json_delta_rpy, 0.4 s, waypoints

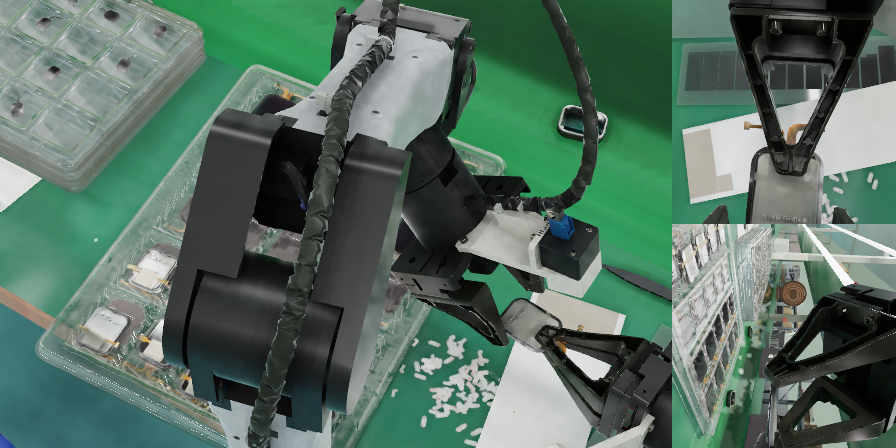R 253 81 124, 13 99 -3, -4 3 100, 2. L 259 119 133, 3 -61 -79, -99 6 -9, 51. Camera -201 -10 864, 50 31 -81, 53 -85 0

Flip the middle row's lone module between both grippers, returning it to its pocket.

{"right": {"position": {"x": 0.7, "y": 0.3, "z": -1.9}, "rotation": {"roll": -0.7, "pitch": -2.4, "yaw": 0.1}, "grip": 0.00}, "left": {"position": {"x": -2.6, "y": -12.5, "z": -1.9}, "rotation": {"roll": 0.5, "pitch": 0.2, "yaw": -3.3}, "grip": 0.56}}
